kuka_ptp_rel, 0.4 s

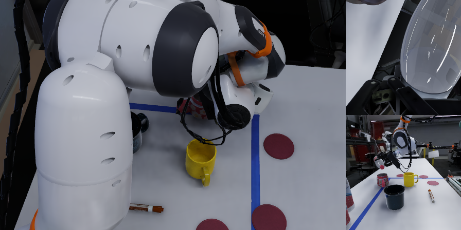R joints -4 26 -19 -122 149 143 -90, 654 -241 169, 90 -9 -44, 43 40 81, 67. Camera -124 -132 938, 60 6 -80, 10 -99 0

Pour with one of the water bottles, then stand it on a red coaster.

PTP_REL {A1 0.26, A2 -0.07, A3 -0.26, A4 -0.08, A5 -0.04, A6 0.00, A7 -0.02}
GRIP(26.9)
